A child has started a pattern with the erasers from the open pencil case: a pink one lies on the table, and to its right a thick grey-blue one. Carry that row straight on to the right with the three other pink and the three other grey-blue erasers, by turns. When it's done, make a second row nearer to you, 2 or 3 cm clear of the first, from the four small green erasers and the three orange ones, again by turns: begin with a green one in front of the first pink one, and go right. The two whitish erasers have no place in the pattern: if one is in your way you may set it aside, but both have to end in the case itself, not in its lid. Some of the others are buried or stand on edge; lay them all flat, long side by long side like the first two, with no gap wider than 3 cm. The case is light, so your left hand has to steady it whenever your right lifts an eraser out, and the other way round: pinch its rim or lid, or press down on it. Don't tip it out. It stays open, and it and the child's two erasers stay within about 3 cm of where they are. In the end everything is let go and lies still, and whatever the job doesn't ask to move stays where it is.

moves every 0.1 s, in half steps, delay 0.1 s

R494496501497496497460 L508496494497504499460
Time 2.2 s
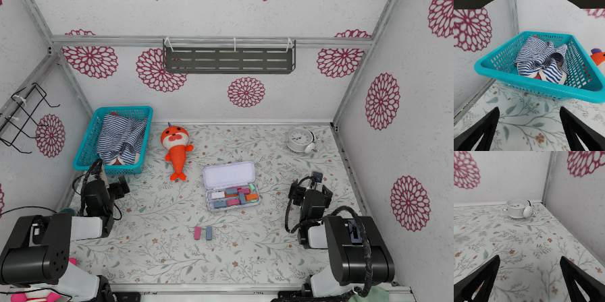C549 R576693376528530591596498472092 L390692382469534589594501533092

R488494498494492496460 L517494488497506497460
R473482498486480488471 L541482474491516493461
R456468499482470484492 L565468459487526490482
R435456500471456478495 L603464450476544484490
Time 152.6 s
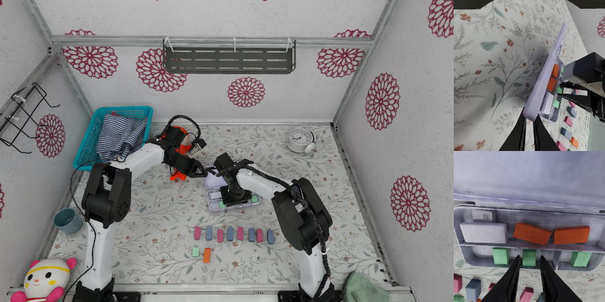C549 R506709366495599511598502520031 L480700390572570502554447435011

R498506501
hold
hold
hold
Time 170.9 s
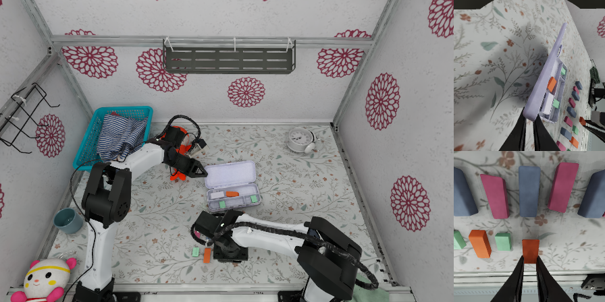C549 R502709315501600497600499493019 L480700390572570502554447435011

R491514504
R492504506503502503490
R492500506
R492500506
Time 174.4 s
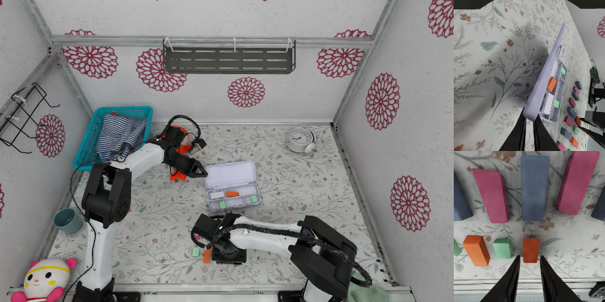C549 R501711315499600498600500492032 L480700390572570502554447435011

R485408511503500507500
R486400539502496506500
R496404562503492501500
R502436606504484498500
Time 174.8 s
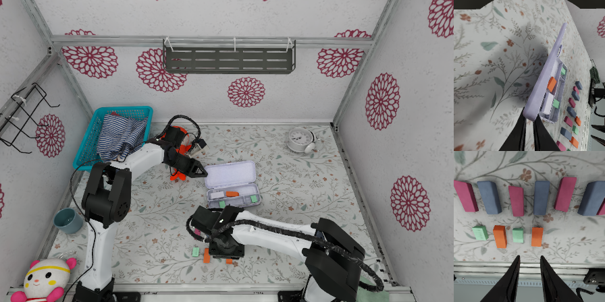C549 R498697319494600501600506493032 L480700390572570502554447435011

R502472636507476495500
R499502655508470492500
R491510663511464495500
R486508651513464501500
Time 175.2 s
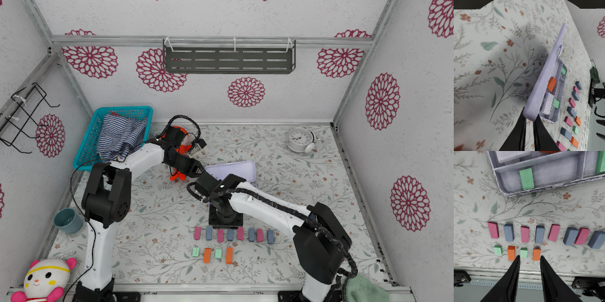C549 R497694342495600503600505499032 L480700390572570502554447435011

R484510642515466504500
R488528605513470501500
R488542579514476498500
R490544548513482495500
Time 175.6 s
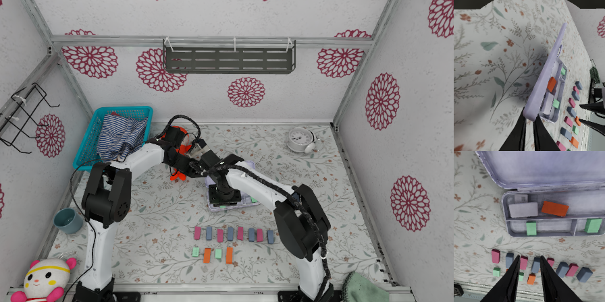C549 R496698359493600507599506511032 L480700390572570502554447435011

R491538534513486495500
R496532526511492495500
R498530516508494494500
R499524513505494496500
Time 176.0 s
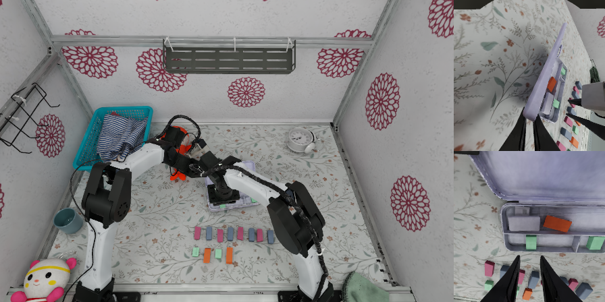C549 R496702362494599511599504515032 L480700390572570502554447435011

R498518512503496497500
R499516509
R499516507
R499514507
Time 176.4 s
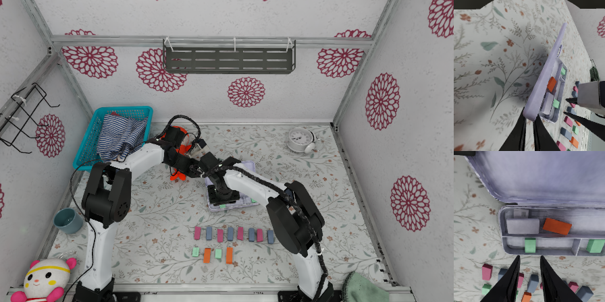C549 R496702363494599513599504516032 L480700390572570502554447435011

R501516506
R501516506
R501516506
R501516506
R501516506
R500512504
R500506504
hold
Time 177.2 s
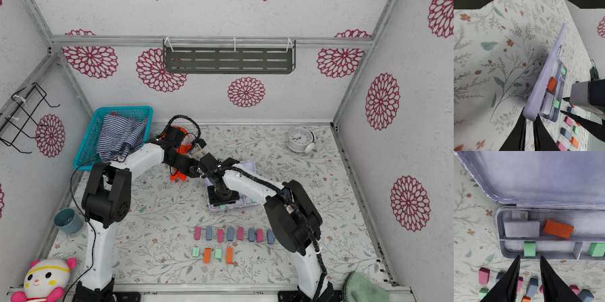C549 R496705363496599512599502516032 L480700390572570502554447435011

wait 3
R498508501
R496514502
R498518501
R500522500502500499500
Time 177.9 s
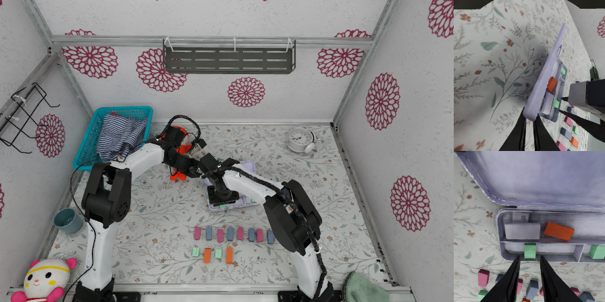C549 R495706364495599513599502517032 L480700390572570502554447435011

R502522499
R500520500
R498516501
R498514501
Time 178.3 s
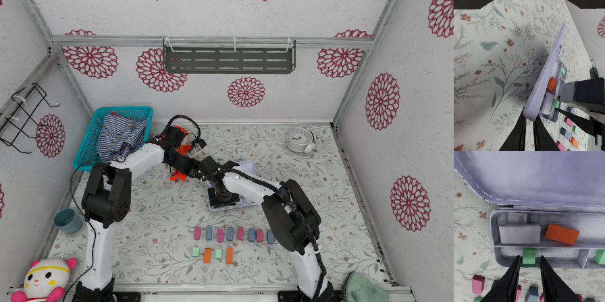C549 R496708364496599514599502517032 L480700390572570502554447435011

R497512499
R497508499
R498506496
R500506496
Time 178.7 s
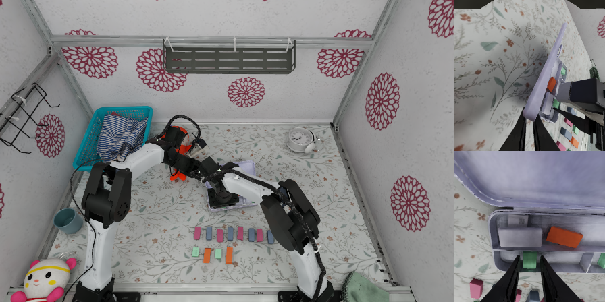C549 R495709364496599514598502517032 L480700390572570502554447435011

R501504497
R501504497
hold
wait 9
R500500500500500500478
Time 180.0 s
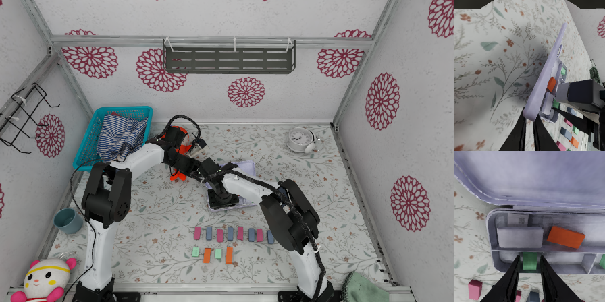C549 R495710364496599514598502517032 L480700390572570502554447435011

R500500500500500500478
R500500500500500500487
R500500500500500500492
R500500500500500500493
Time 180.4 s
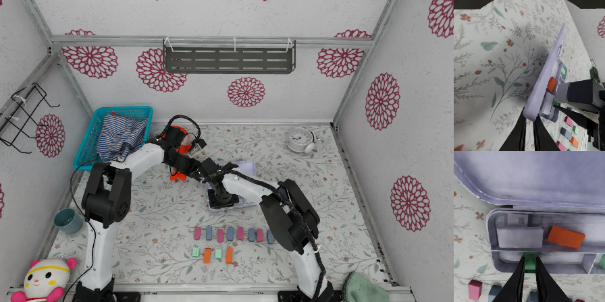C549 R496710364496599514598502517017 L480700390572570502554447435011

R500498500500500500493
R495480504501500502490
R492460508504500505490
R492438506504500505490
R492416506504500505504
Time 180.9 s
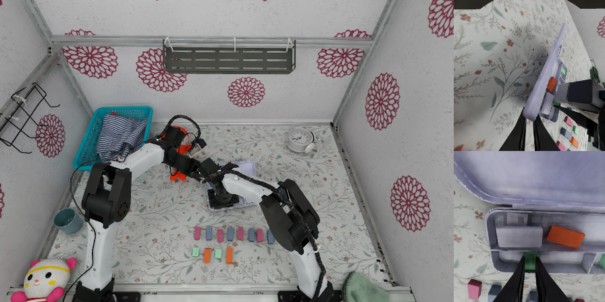C549 R496710363497599513598501517016 L480700390572570502554447435011

R499398483502504506500
R512390456501506506490
R533408403498516505490
R545430366498522505504
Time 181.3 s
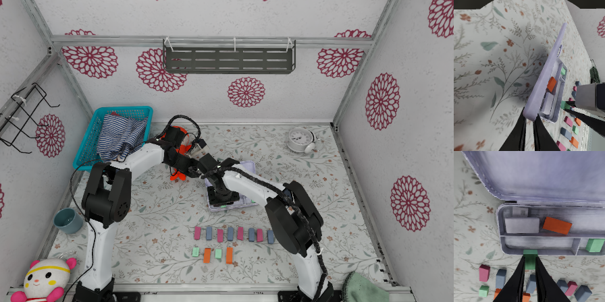C549 R496699359496599513599502515016 L480700390572570502554447435011

R558462334494528502500
R556476335495534504490
R543496362499534507490
R534512386502534510490
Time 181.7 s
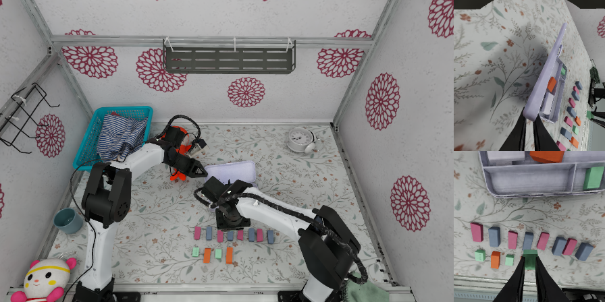C549 R506697331498600509600501506017 L480700390572570502554447435011

R520532429502530510490
R509544459504526509490
R499542492508518508490
R498536505511512506490
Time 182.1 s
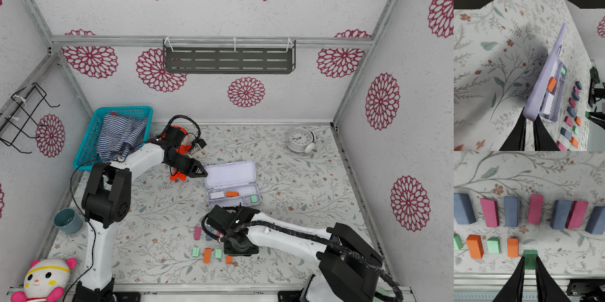C549 R511706320500600508600501495017 L480700390572570502554447435011

R497526512512508503490
R498522512511504500490
R500516511508504499490
R501510508506502498490
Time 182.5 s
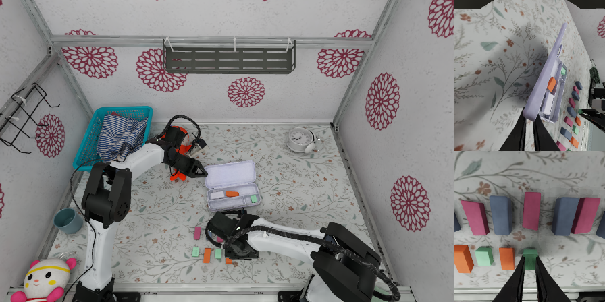C549 R511710320500599512600501494017 L480700390572570502554447435011

R501504506
R502500504
R502498504
R503496503
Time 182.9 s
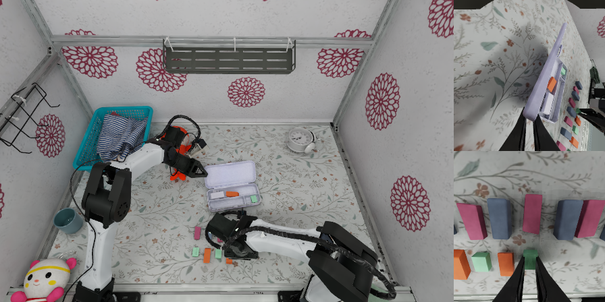C549 R510711321500599513600501494017 L480700390572570502554447435011

R503496501
R503496501
R503496501
R503496501
R503496501
R503496501
R503496501
R503496501
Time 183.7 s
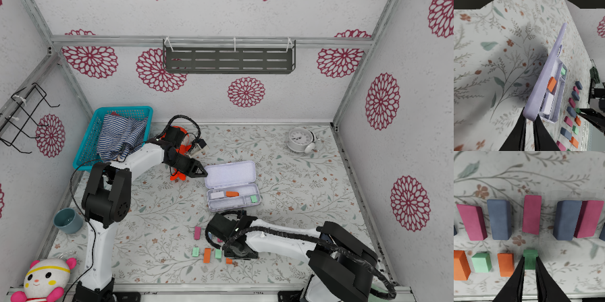C549 R511711321501599513600500493017 L480700390572570502554447435011

hold
hold
hold
hold
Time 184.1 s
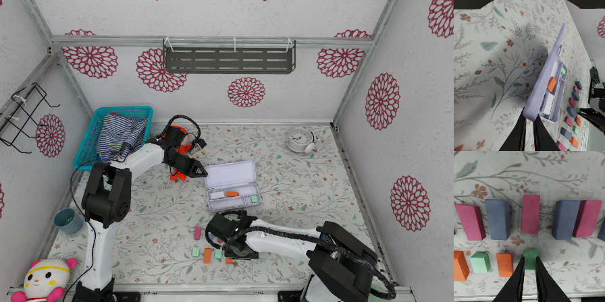C549 R511711321501599513600500493017 L480700390572570502554447435011

hold
hold
R496498502501500502514
R498498501501500502513
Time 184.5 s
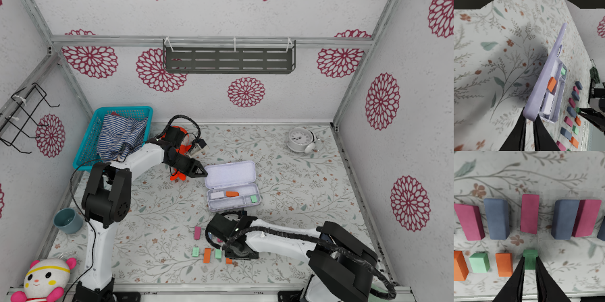C549 R511711321501599513600499493019 L480700390572570502554447435011

R498498501501500502510
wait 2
R496498502
R491480504502500506500
R485462506503500507500
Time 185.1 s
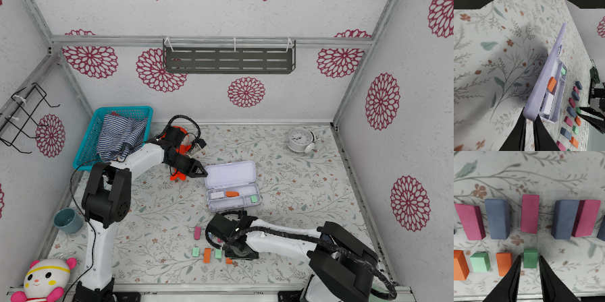C549 R511711321501599513600500493029 L480700390572570502554447435011

R486438508503500507500
R487420510502502506500
R491414530497520503500
R499416548490538502500
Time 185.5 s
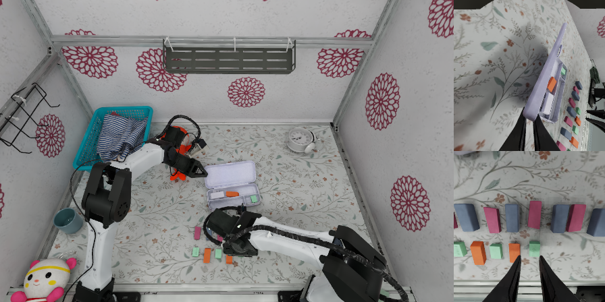C549 R508700323497599516600504492029 L480700390572570502554447435011

R501444574482562503500
R498480581474574505500
R492508584471582508500
R483514588471584513500
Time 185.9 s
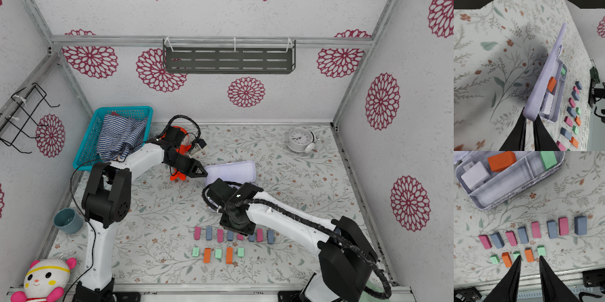C549 R508692338498599511591506458029 L480700390572570502554447435011

R475506593475588517500
R471502599476588519500
R472504597476590519500
R474506596474590520500
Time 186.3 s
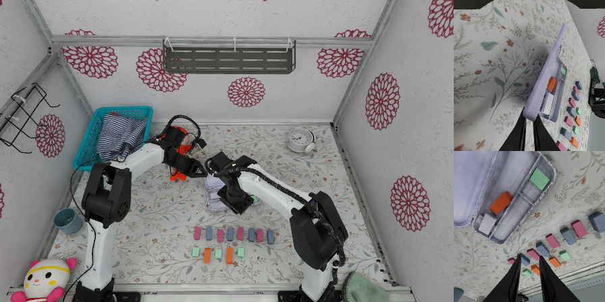C549 R504692356493600504563508423029 L480700390572570502554447435011

R476514586473586518500
R478520581473582518500
R485536561476566510500
R490548548481554506500
